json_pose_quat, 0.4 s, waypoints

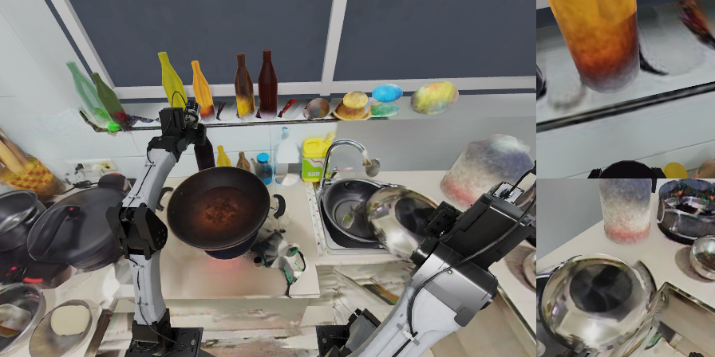R 144 -453 399, 57 -70 -43, -77 -64 1, 69. L 628 219 327, 91 -15 -38, -20 -97 -10, 29. Camera -104 -49 812, 69 1 -72, -1 -100 -3
{"right": {"position": [0.144, -0.453, 0.399], "rotation": [0.229, 0.766, -0.359, 0.482], "gripper": 0.069}, "left": {"position": [0.628, 0.219, 0.327], "rotation": [0.014, 0.824, -0.113, 0.556], "gripper": 0.029}}

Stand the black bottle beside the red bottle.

{"right": {"rotation": [0.229, 0.767, -0.358, 0.482], "gripper": 0.070}, "left": {"position": [0.630, 0.244, 0.332], "rotation": [0.005, 0.803, -0.066, 0.593], "gripper": 0.017}}
